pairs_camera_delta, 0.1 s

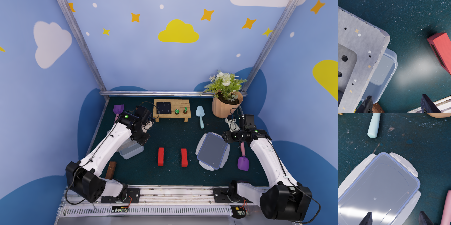R 347 138 822, -10 17 98, 98 -13 12, 48. L -154 147 765, -1 45 89, 83 50 -24, 52. Camera 880, 2 -63 -78

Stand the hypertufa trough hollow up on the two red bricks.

R: position x=+0 y=+0 z=+0 grip=-1 | L: position x=-30 y=-8 z=+2 rotation rx=-6.9 ry=+8.0 rz=+12.6 grip=-1
